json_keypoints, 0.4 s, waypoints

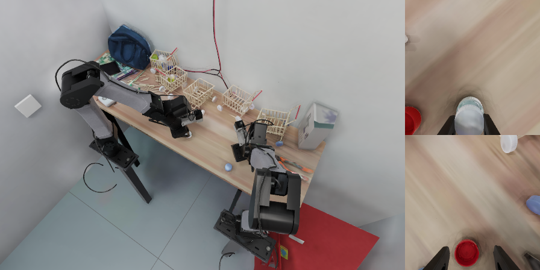R 277 -148 53, 38 38 -85, 76 -64 5, 52. L 234 95 31, 32 -27 -91, -65 -76 0, 32. Camera -186 -247 907, 44 27 -86, 53 -85 0
{"right": {"points": [231.9, -192.6, 154.3, 249.7, -124.5, 50.8, 304.2, -170.6, 54.5]}, "left": {"points": [195.5, 128.2, 139.7, 217.3, 75.7, 30.9, 250.9, 115.0, 30.9]}}

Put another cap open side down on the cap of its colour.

{"right": {"points": [231.5, -192.8, 154.1, 248.5, -124.3, 50.4, 304.2, -171.3, 54.1]}, "left": {"points": [198.9, 127.9, 140.0, 226.8, 76.5, 33.2, 253.3, 108.0, 32.9]}}
